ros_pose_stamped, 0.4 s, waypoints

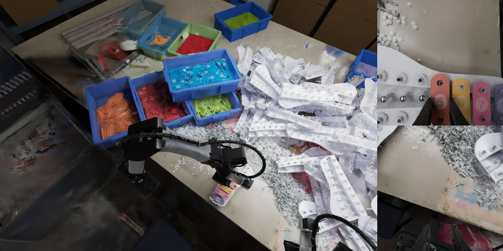R 161 -290 146, 36 16 -92, 40 -91 0, 29. L 233 -34 48, 2 -49 -87, -100 -8 2, 23. Camera -8 -3 823, 39 32 -87, 64 -77 0
right_pose: {position: {x: 0.1613, y: -0.2902, z: 0.1462}, orientation: {x: -0.958, y: -0.202, z: -0.197, w: 0.044}}
right_gripper: {position: 0.0291}
left_pose: {position: {x: 0.2331, y: -0.0338, z: 0.0475}, orientation: {x: 0.712, y: -0.656, z: 0.176, w: 0.179}}
left_gripper: {position: 0.0231}

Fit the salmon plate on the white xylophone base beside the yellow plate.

right_pose: {position: {x: 0.1613, y: -0.2901, z: 0.1462}, orientation: {x: -0.958, y: -0.202, z: -0.197, w: 0.044}}
right_gripper: {position: 0.0282}
left_pose: {position: {x: 0.2328, y: -0.0306, z: 0.0512}, orientation: {x: 0.711, y: -0.656, z: 0.182, w: 0.179}}
left_gripper: {position: 0.0182}
